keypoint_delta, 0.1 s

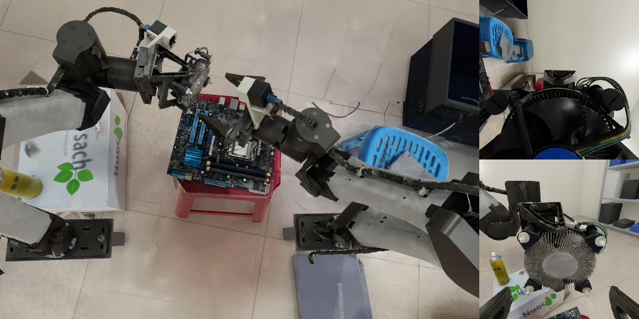R 14 550 251, -86 2 51, 51 1 86, 92. L -36 549 276, 99 1 -10, 1 -100 2, 88. Camera 1219, 10 97 24, 100 -10 0

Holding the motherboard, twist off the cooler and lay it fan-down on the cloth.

R500500500497501498502501505 L500500500500516500500484500
